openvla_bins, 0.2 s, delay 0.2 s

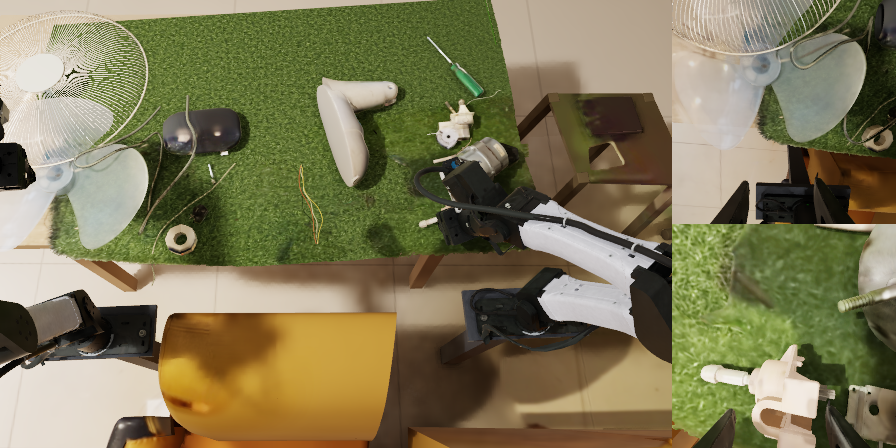R 232 -7 1064, -12 0 99, 93 -36 11, 58. L -509 -74 876, -3 9 100, 100 -8 3, 41. Camera 1036, 1 -34 -94

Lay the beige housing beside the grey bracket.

129 128 118 128 128 128 161 128 128 128 128 128 128 113
